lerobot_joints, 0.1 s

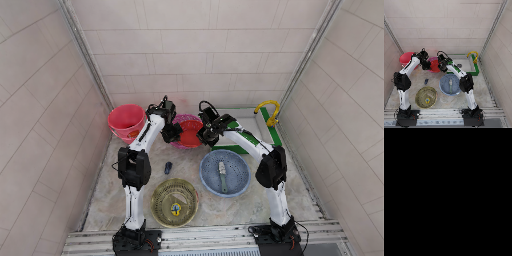R joints 35 123 119 -62 -6 77, 409 1 163, 27 30 -91, 60 69 40, 2. L joints -16 120 117 -73 19 -40, 425 123 167, 12 -37 -92, -33 86 -38, 3. Camera -126 82 909, 65 -3 -76, -4 -100 1
{"right_j1.pos": 34.5, "right_j2.pos": 123.2, "right_j3.pos": 118.8, "right_j4.pos": -62.0, "right_j5.pos": -5.5, "right_j6.pos": 76.9, "right_grip.pos": 3, "left_j1.pos": -16.0, "left_j2.pos": 120.5, "left_j3.pos": 116.6, "left_j4.pos": -72.6, "left_j5.pos": 18.6, "left_j6.pos": -40.4, "left_grip.pos": 3}

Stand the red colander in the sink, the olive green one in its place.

{"right_j1.pos": 34.5, "right_j2.pos": 122.7, "right_j3.pos": 118.4, "right_j4.pos": -61.4, "right_j5.pos": -5.6, "right_j6.pos": 77.1, "right_grip.pos": 0, "left_j1.pos": -15.8, "left_j2.pos": 120.5, "left_j3.pos": 116.7, "left_j4.pos": -72.6, "left_j5.pos": 18.5, "left_j6.pos": -40.5, "left_grip.pos": 0}
